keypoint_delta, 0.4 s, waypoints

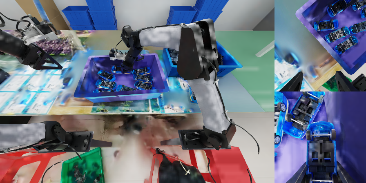R -89 391 436, -49 87 10, 8 -7 99, 50. L -346 233 292, 29 89 36, 79 -1 -61, 64. Camera 458, 1 84 55, 100 -1 0

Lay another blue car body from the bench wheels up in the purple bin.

R500512498496497521496497492 L500500500
